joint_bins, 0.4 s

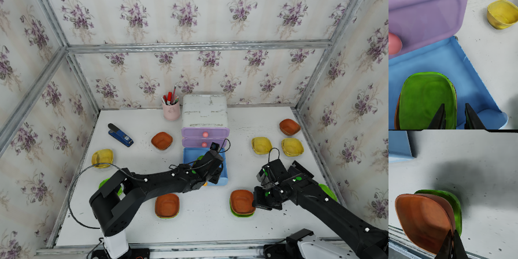R joints 21 61 36 -51 -16 30, 165 -191 67, 11 34 -93, -11 -93 -35, 4. L joints -53 102 65 -9 -16 -21, 315 -37 88, 61 -35 -72, -44 -89 6, 26. Camera -129 51 877, 64 -2 -77, -3 -100 0

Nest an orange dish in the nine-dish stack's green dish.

130 126 122 130 132 129 72 128 128 128 128 128 128 69
